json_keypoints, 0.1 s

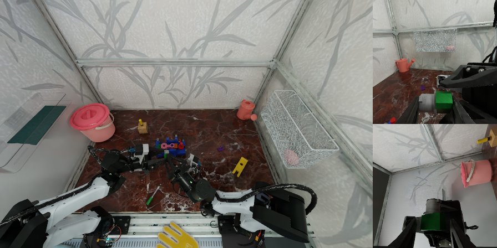R 207 17 250, 73 65 23, -2 35 -94, 45. L 223 34 256, 22 -97 9, -97 -22 -5, 37. Camera -53 -57 797, 64 0 -77, 0 -100 0
{"right": {"points": [119.9, -60.6, 222.5, 207.8, 5.7, 280.3, 206.4, 28.7, 219.4]}, "left": {"points": [196.4, 151.0, 246.1, 194.9, 28.0, 254.9, 250.2, 40.6, 257.8]}}

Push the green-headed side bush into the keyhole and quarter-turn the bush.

{"right": {"points": [120.7, -59.7, 223.7, 208.2, 7.0, 281.7, 206.7, 30.0, 220.4]}, "left": {"points": [196.3, 151.0, 246.1, 200.0, 29.1, 255.1, 245.2, 39.5, 257.6]}}
